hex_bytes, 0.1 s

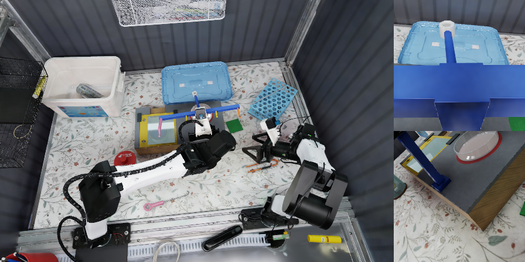R 182 798 361, -84 38 39, 53 46 71, 93. L 6 730 410, -5 39 92, 99 -10 10, 14. Camera 923, -2 89 46, 100 2 0

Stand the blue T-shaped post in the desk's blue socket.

8008008008008008000007E580E7FA7FD809820FE7
